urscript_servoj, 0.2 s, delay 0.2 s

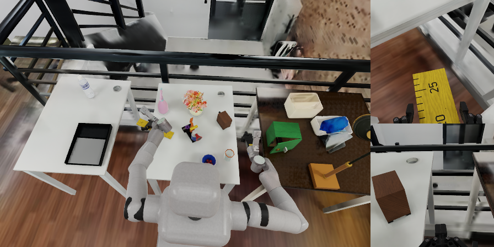R joints 0 52 -23 -99 56 5 -16, 534 -336 98, 95 7 -32, 7 -100 -3, 0. L joints -51 14 47 -43 -84 2 73, 623 343 11, 41 63 -67, 84 -54 0, 69. Camera -130 26 1279, 52 3 -85, 5 -100 0
servoj([0.0055, 0.9110, -0.4087, -1.7333, 0.9786, 0.0826, -0.2865]) # right
rq_move(255) # right
servoj([-0.8932, 0.2517, 0.8236, -0.7445, -1.4681, 0.0332, 1.2732]) # left
rq_move(2) # left

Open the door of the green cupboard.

servoj([-0.2290, 0.8693, -0.1645, -2.0065, 1.1151, 0.2154, -0.8279]) # right
servoj([-0.8949, 0.2464, 0.8236, -0.7331, -1.4662, 0.0292, 1.2700]) # left
rq_move(0) # left
